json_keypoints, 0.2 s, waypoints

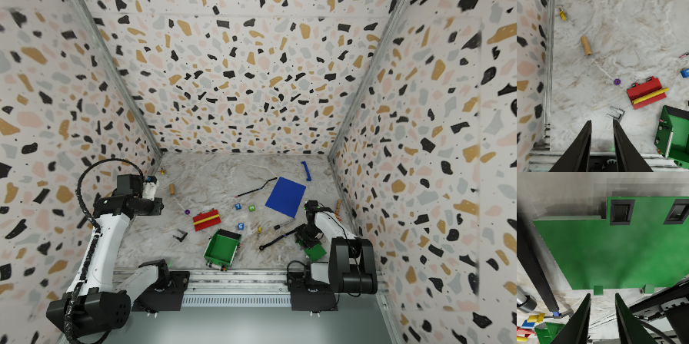R 147 -274 25, -13 19 -97, -85 -52 1, 32. L 236 335 198, 48 1 -87, 2 -100 0, 30. Camera -133 -52 872, 64 -3 -76, 0 -100 4
{"right": {"points": [162.3, -297.3, 141.9, 168.9, -260.8, 24.9, 124.5, -287.8, 25.5]}, "left": {"points": [177.7, 333.7, 302.9, 236.3, 310.0, 197.9, 235.5, 359.5, 198.0]}}

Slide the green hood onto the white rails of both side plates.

{"right": {"points": [165.1, -298.0, 139.2, 174.4, -260.5, 22.6, 129.3, -287.3, 22.2]}, "left": {"points": [178.1, 333.3, 303.4, 236.8, 309.5, 198.5, 235.9, 359.3, 198.5]}}
